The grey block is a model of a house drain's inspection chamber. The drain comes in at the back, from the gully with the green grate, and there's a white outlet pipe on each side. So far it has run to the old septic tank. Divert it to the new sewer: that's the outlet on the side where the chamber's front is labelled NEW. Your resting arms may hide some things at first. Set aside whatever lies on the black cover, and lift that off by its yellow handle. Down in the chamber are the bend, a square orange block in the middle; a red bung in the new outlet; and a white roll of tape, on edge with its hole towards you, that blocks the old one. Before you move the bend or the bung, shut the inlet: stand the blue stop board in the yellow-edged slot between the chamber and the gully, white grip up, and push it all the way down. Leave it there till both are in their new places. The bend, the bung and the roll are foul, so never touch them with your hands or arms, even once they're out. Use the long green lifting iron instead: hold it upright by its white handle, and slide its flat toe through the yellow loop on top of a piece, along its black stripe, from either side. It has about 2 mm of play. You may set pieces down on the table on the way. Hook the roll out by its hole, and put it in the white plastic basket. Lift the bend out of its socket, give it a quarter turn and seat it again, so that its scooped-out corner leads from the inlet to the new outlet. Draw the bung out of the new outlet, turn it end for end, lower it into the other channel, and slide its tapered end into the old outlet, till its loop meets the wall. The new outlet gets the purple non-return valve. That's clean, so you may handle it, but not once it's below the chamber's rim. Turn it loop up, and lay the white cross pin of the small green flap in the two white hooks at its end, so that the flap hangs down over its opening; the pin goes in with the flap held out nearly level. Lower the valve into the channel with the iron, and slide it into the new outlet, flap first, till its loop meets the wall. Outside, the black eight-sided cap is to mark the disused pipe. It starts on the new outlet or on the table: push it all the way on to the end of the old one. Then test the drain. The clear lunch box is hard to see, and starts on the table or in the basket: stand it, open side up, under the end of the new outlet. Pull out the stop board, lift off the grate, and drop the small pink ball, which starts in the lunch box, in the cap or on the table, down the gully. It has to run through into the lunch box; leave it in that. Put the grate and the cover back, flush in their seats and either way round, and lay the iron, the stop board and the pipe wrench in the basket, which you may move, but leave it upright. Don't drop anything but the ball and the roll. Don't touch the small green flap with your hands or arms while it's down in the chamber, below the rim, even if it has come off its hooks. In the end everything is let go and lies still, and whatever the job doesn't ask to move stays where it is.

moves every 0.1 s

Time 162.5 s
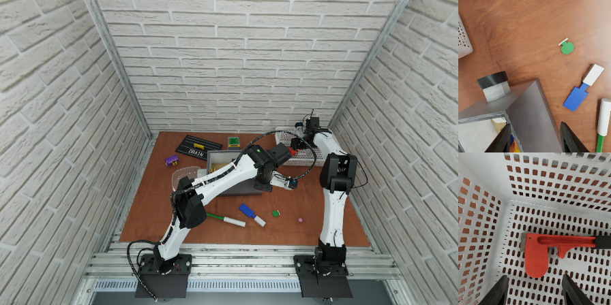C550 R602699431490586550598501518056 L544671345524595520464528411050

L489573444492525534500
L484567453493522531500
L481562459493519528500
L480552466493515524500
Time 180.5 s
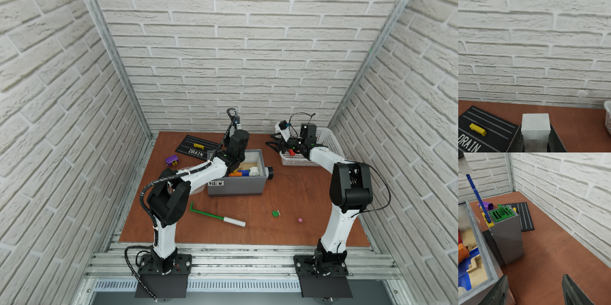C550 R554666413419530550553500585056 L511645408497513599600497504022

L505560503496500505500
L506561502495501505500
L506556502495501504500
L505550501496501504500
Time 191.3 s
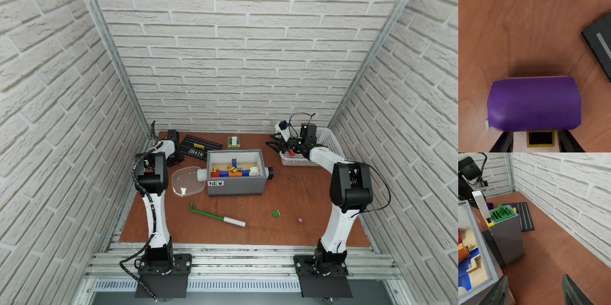C550 R554666413419531550553500585056 L427713409480594529581499558045

L504508497499502498500
L504507498499502498500
L504507497499502498500
L504507497499502498500
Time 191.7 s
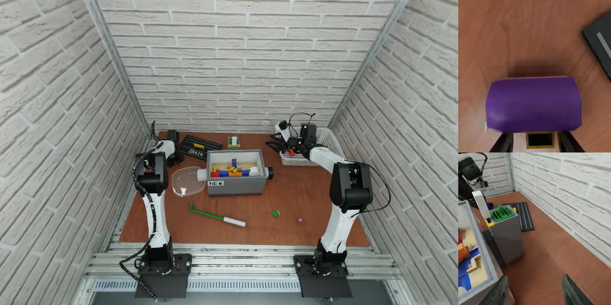C550 R554666413419531550553500585056 L427713409480594529581499558045

L504507497
L503505498
L502502500
hold
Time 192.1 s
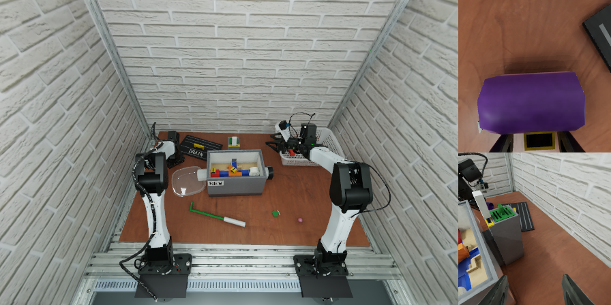C550 R554666413419531550553500585056 L428714409482594528582498557045

hold
hold
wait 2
L500500500499500500466
L500500500499500500466
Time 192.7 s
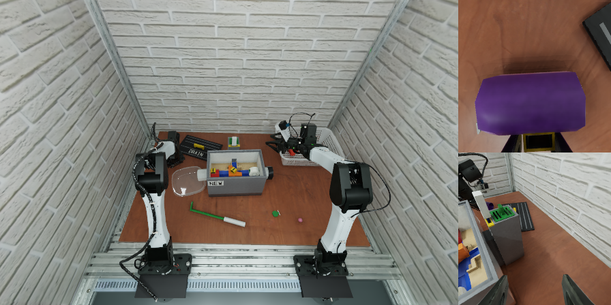C550 R554666413419531550553500585056 L428715408482594528582498557026

L500500500500500500482
L500500500500500500488
L500500500500500500488
L500500500500500500488
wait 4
L502478501502500501490
L503456502504500501490
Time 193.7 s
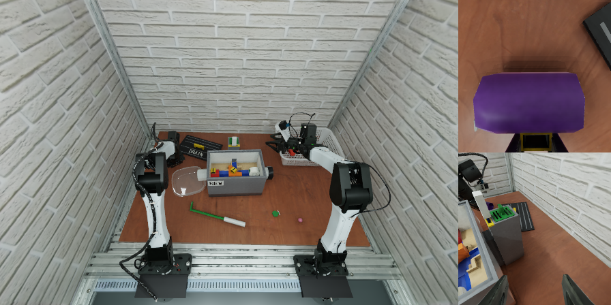C550 R554666413419531550553500585056 L428714408482595527582499557023

L505442499504500501490
L504429499506500500490
L502427494507498499490
L499433488506496498490
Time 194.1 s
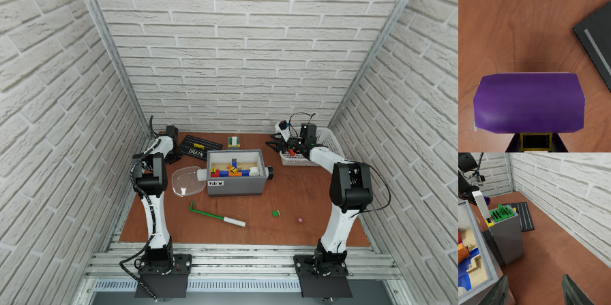C550 R554666413419531550553500585056 L428703406483595527582499557023

L499447477503494495490
L500458470501492493490
L500463465501490491490
L500465461500488490490
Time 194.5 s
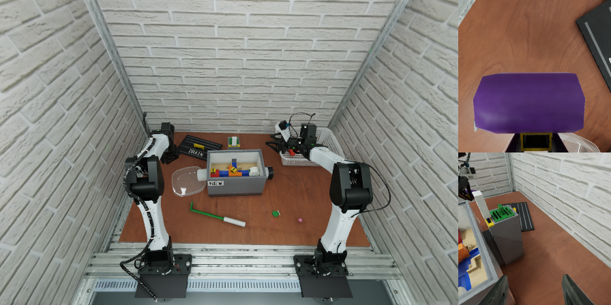C550 R554666413419531550553500585056 L428695398487596524578495562023

L502468460500487489490
L503469461500487489490
L506473458499487489490
L507475457499487488490
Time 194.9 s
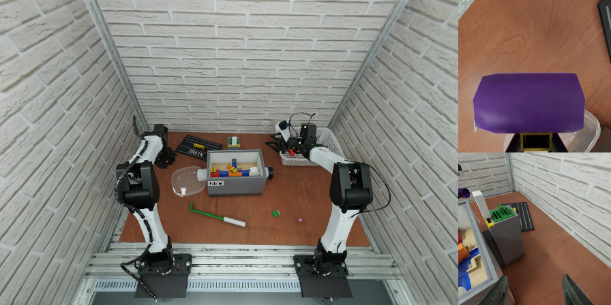C550 R554666413419531550553500585056 L428690386494598519570490571023

L508478455498486488490
L508479455498485488490
L509481456497485488490
L511484457497485488490
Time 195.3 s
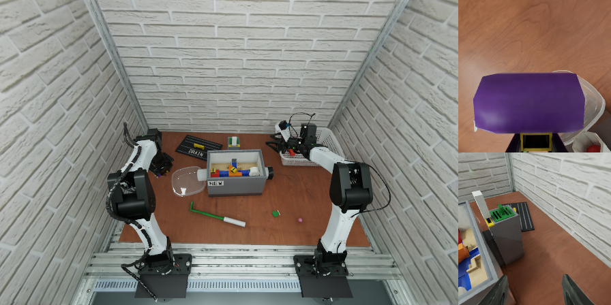C550 R554666413419531550553500585056 L430687374503599514559487580023

L512486457497485488490
L513488456496485488490
L515489455496485487490
L516490455495484487490
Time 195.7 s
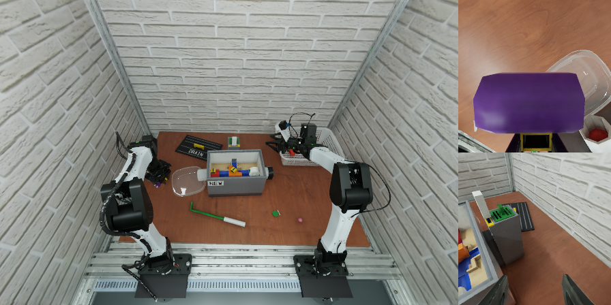C550 R554666413419531550553500585056 L432686362511599510546486588023

L517492454494484486490
L518494455494484486490
L519496456493484487490
L520497457493484487490
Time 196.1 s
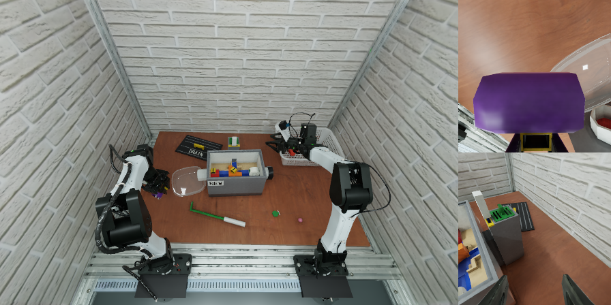C550 R554666413419531550553500585056 L435686349521598506531487594023

L521498459493484487490
L522500458492483486490
L523502458491483486490
L524504458491483486490
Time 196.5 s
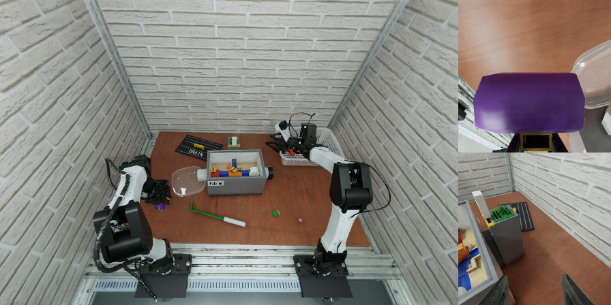C550 R554666413419531550553500585056 L440688338531595503515492598023

L523510465493485487490
L521516472494486489490
L519525483496490491490
L517531493497494494490
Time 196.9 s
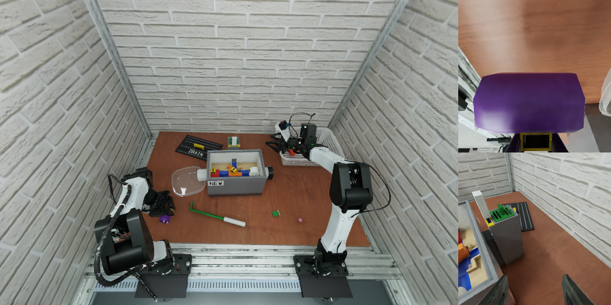C550 R554666413419531550553500585056 L444696329539592500504498600023

L513528499499496496490
L510523503501497497490
L508517503501497497490
L508515502501498497490
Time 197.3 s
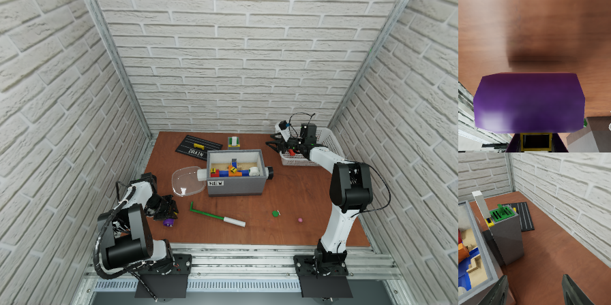C550 R554666413419531550553500585056 L446704330539592500502498600023

L507513500500498497490
L507512498500498497490
L507507498499498497490
L507503497499498497490
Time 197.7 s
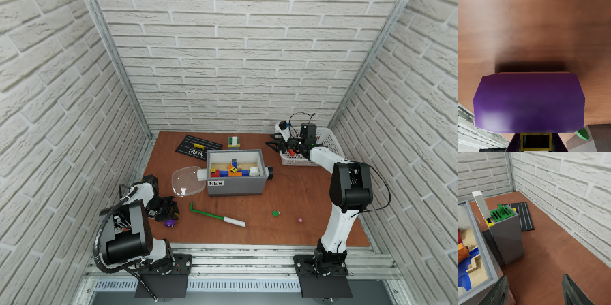C550 R554666413419531550553500585056 L446708330539592501502498600023

L507500497499498497490
L507499496499499497490
L507499496499499497490
L507499496499499497490
